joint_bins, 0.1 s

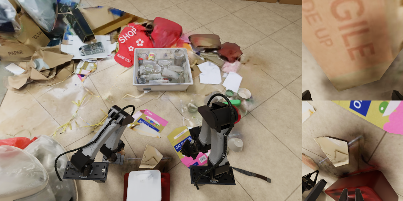R joints 18 120 11 31 -22 59, 144 -197 188, 5 41 -91, -61 -71 -35, 11. L joints -35 169 31 47 0 -35, 107 236 36, -2 2 -100, -1 -100 -2, 93. Camera -140 -12 1217, 53 1 -85, 3 -100 0

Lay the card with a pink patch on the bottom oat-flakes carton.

128 128 128 128 128 128 30 128 131 130 129 128 129 255
